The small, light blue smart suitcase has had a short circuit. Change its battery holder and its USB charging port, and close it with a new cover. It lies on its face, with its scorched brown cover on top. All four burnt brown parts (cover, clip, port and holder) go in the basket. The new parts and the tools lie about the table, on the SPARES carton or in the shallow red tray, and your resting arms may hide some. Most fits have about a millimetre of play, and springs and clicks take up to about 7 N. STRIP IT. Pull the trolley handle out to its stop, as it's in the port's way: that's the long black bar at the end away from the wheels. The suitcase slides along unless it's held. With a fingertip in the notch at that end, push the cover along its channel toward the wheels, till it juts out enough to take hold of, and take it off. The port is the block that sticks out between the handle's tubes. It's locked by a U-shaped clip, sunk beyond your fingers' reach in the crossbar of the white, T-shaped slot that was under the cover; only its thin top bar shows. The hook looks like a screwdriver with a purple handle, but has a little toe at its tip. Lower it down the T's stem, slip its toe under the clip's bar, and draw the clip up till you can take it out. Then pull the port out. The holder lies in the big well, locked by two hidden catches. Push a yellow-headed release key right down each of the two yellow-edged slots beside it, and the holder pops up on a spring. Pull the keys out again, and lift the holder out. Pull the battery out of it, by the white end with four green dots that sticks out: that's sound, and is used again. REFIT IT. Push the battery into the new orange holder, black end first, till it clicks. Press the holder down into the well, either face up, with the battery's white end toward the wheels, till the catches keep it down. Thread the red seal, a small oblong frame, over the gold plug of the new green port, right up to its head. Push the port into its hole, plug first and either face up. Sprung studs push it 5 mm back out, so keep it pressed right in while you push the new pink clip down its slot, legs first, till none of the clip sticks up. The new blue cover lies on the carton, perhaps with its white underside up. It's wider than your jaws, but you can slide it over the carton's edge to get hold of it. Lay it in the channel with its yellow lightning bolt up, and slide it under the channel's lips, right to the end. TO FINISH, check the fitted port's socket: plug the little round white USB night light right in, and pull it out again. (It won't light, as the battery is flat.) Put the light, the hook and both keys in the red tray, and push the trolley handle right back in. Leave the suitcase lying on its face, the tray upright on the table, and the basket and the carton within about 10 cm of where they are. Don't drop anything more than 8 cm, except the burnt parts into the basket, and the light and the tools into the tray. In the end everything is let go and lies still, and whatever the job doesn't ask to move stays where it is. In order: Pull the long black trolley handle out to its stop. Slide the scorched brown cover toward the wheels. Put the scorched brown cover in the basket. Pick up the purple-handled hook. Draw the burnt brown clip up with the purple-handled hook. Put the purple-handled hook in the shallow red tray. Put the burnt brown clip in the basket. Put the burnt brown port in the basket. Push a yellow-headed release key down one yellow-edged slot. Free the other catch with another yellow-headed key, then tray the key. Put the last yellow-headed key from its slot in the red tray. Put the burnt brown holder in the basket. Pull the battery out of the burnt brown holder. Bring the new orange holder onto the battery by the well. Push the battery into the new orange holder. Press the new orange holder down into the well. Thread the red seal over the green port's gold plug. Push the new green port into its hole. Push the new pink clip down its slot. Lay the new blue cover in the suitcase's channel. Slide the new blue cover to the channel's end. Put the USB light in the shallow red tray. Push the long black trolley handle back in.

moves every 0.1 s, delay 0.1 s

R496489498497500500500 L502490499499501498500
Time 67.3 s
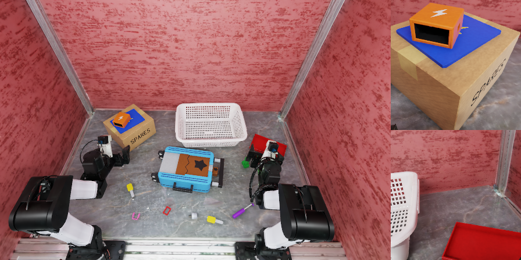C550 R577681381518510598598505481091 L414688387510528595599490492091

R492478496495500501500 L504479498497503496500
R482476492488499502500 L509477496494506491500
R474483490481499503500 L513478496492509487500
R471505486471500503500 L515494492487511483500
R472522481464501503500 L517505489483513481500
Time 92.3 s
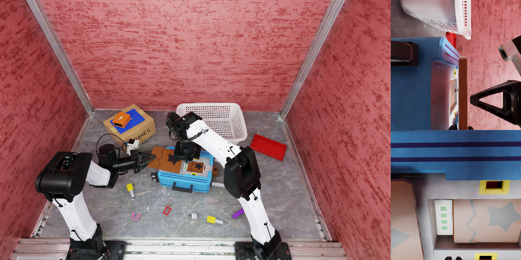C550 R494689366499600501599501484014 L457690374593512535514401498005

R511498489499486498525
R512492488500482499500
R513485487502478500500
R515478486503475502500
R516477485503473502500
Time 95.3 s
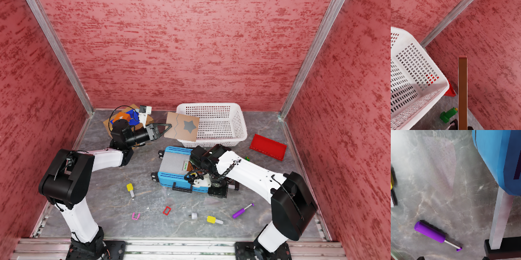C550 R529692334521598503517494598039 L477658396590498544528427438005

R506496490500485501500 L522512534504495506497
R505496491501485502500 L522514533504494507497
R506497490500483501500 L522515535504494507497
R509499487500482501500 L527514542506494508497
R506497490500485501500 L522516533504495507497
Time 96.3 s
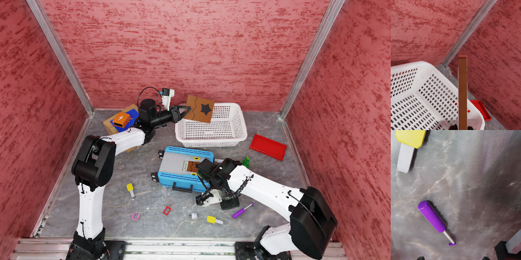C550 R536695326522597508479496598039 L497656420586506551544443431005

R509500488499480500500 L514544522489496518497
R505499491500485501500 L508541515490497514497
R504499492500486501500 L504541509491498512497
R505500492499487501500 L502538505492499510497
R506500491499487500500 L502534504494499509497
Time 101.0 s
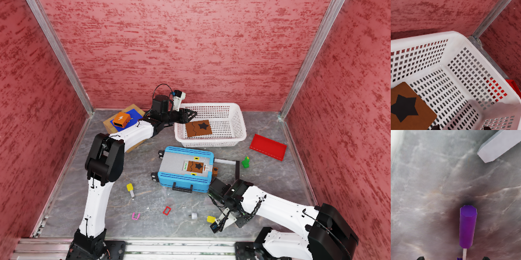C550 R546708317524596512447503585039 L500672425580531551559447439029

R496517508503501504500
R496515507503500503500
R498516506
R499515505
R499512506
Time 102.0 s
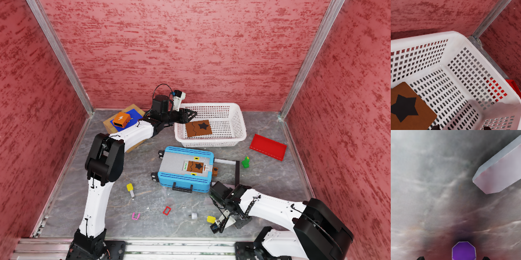C550 R547716319522597513448500586039 L500672425580531551559447439029

R499504503
R499503503
R500503502
R500503502
R501503501
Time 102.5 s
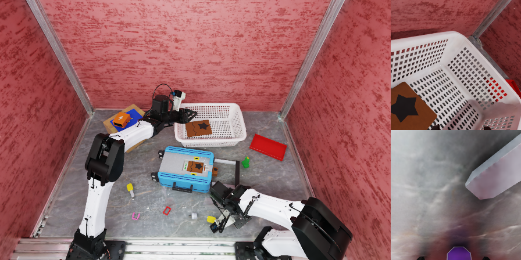C550 R546717319521597514448498585039 L500672425580531551559447439029

R501502501
hold
R501501500500500500468
R500501501500501500468
R499501501500501500483
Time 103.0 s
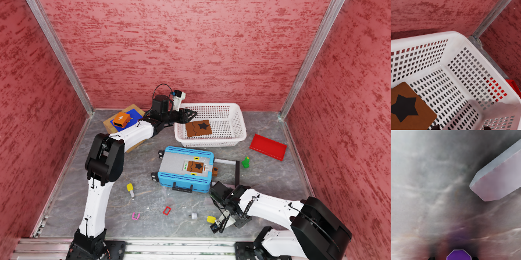C550 R547717319521597514448499585014 L500672425580531551559447439029

R499500501500500500493
R499500502501500500493
R499500501501500500493
R499501501
R498501501
R498501501
R498501501
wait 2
R498501501
hold
R498490502500501501490 L493489492501500499500
R498479502 L486479484502501499500
R495469508499504505490 L483475472505502496500
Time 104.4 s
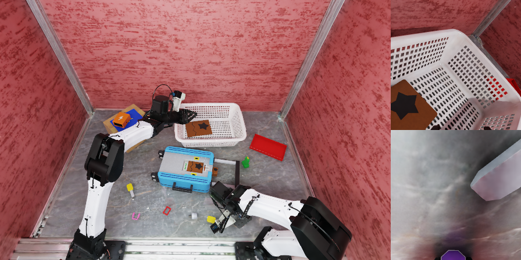C550 R547717319521597514448499586014 L499673422580533550560446441029

R492462512498507509490 L485469465510503492500
R492462513496508511490 L486472461513503490500
R492466510494508511490 L488476462514503488500
R491468508493507512490 L490477463515504487500
R490469508493507512490 L492475462516504486500
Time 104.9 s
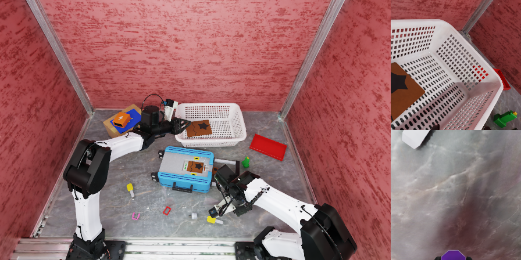C550 R544704327510599512460493591014 L492670405583524550555446436029

R489471508493507513490 L496471461517505485511
R488473507493507512490 L499469459518505484511
R488474506493507512490 L501468459519505484506
R486471509493508514490 L515468462519505483500
R485467513493510517490 L528467467520506483500
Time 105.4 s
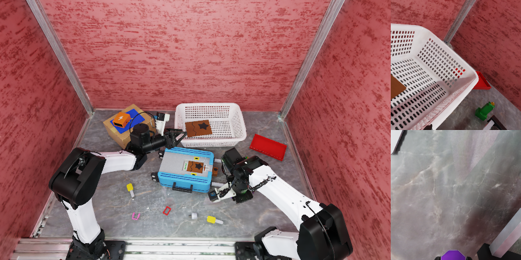C550 R541694334496600507472493596014 L490668389587506549545448428039

R487472510494508515490 L528469478517504485500
R484469510493509516490 L525478487514502487500
R482467511492510518490 L522491495509500490500
R484471509493508515490 L516499500505499493500
R483469511493510517490 L509499504503498495500
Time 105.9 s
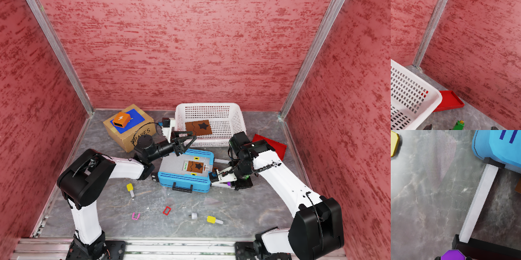C550 R538684342479598504486493599014 L501660381589486543533455417039

R482467511492511518490 L505495505503499496500
R484472509493510516490 L502495506503499497500
R482469513493512517490 L502498506
R480468513492513519490 L502501506
R482472511493511516490 L502503505
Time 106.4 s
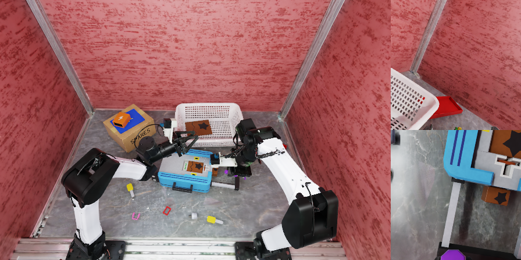C550 R534675349463593502500497600014 L502658381589482543532456416039

R481471515493512518490 L501502503
R479469516492513520490
R476465525491515523490
R474464530492517525490
R472465530491517526490
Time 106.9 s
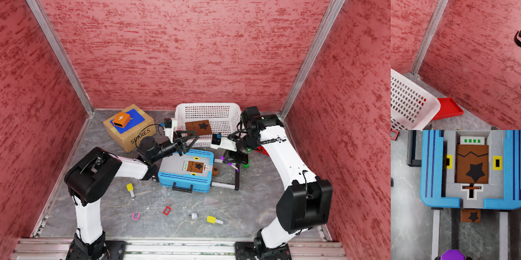C550 R529666359446584505516505599014 L502659382588482543532456416039

R471466532492517526490
R471467537493517526490
R470468540494517526490
R477473530495513521490
R477473531496512521490
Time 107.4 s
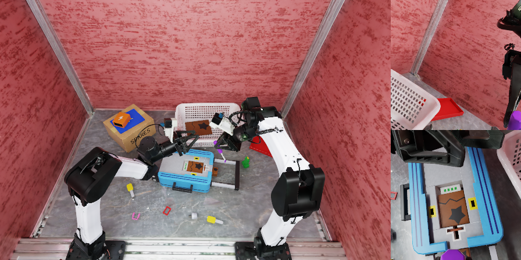C550 R521660371429569510533521592014 L502659382588482543532456416039

R478472532497512521490
R480473531498511519490
R481474529499510518490
R482475526499508516490
R483477523499507515490
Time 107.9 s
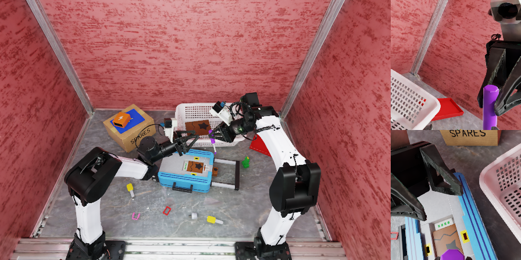C550 R516656381420557519542530585014 L502659382588482543532456416039

R484481520499505513490
R487483516499504511490
R488484513500503510490
R488486511500502509490
R488487510500501509490
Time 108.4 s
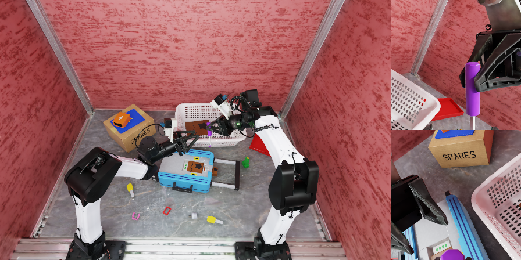C550 R514653387417551525546536581014 L502659382588482543532456416039

R487488509500501509490
R487489508500501508490
R488490506500500507490
R489490503501499506490
R490492501501498505490
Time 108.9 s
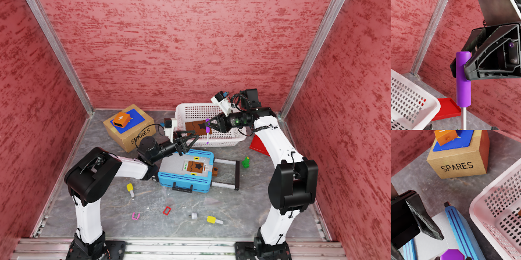C550 R513651390416547528548539579014 L502659382588482543532456416039

R491493500501497504490
R491492500501497504490
R491492500501497504490
R492492500502498503490
R495492500502498502490
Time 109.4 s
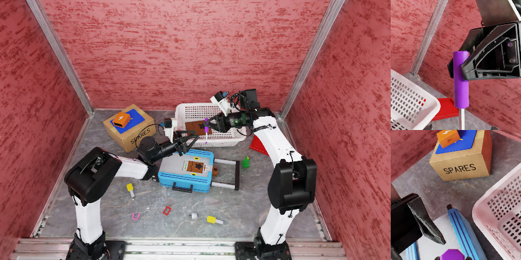C550 R512651390414545526546541579014 L502659382588482543532456416039

R498493501
R500495501
R501496501
hold
hold
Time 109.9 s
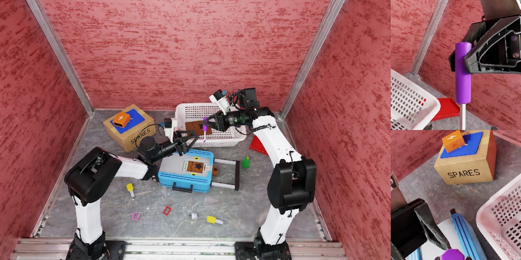C550 R511649390413543526544540580014 L502659382588482543532456416039

hold
R501502500
R501502500
R501502500
hold
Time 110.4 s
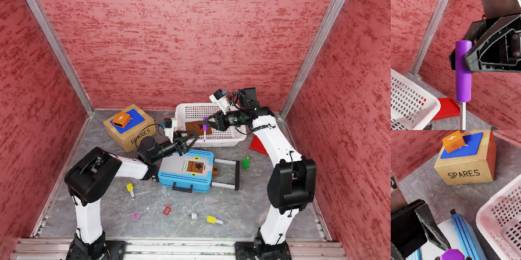C550 R511649390414543525544541580014 L502659382588482543532456416039

hold
hold
hold
L508496502
L514493504
L514492504
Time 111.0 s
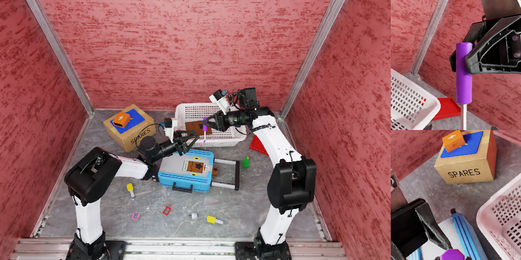C550 R511649390414543525544541580014 L504657383588482543532456416039

L514495504
L513499506
L513499507
L511499506
L509499505
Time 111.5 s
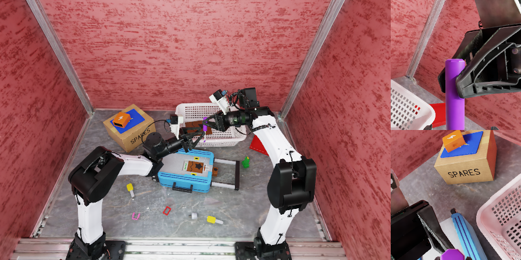C550 R511649390414543525544541580014 L509655384589481542531456416039

L509500506
L509500506
L509500505
L507500504
L505500503
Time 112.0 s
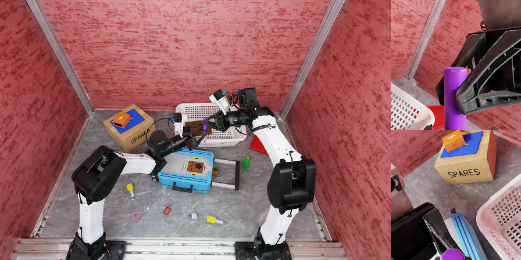C550 R511649390414543525544541580014 L512655386589482543531456416039

L503501502
L502501501
hold
hold
L501500500500499501468
L501500500500499501468
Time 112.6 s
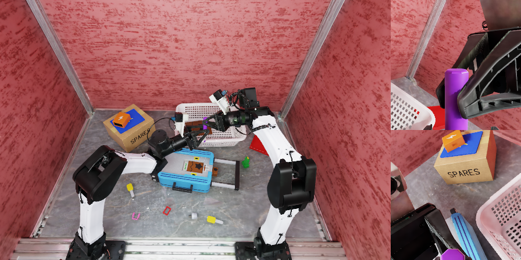C550 R511650390414544525544541580014 L513655386589482543532456416024

L501499501500499500483
L501498498501501500494
L501498498501501500494
L501498498501501500494
L501498498
L501498498
L501498498
L501498499
L501498499
L501498499
L501498499
L501498499
L501498499
